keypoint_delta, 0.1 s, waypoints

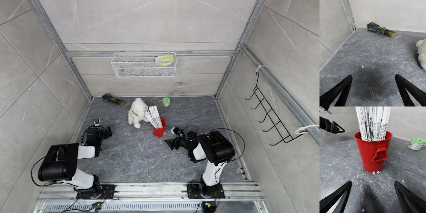R 69 840 441, -73 33 60, 64 2 77, 94. L -409 821 495, -17 45 87, 98 0 19, 94. Camera 891, 0 76 65, 100 1 0

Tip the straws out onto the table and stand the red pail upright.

R459510534500501501500499501
